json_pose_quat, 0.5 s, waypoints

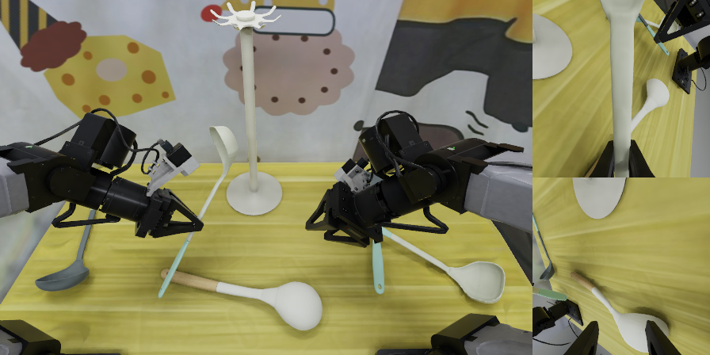R 204 -128 123, 13 59 -80, -14 -79 -60, 44. L 206 95 144, 1 -80 -61, -77 -40 51, 13. Camera -55 -26 552, 67 -1 -75, -1 -100 0
{"right": {"position": [0.204, -0.128, 0.123], "rotation": [0.315, -0.944, 0.086, -0.040], "gripper": 0.044}, "left": {"position": [0.206, 0.095, 0.144], "rotation": [0.400, 0.813, -0.377, 0.192], "gripper": 0.013}}

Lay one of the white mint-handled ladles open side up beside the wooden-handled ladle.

{"right": {"position": [0.186, -0.218, 0.107], "rotation": [0.073, -0.991, 0.109, -0.014]}, "left": {"position": [0.200, 0.098, 0.119], "rotation": [0.252, 0.791, -0.544, 0.117], "gripper": 0.000}}
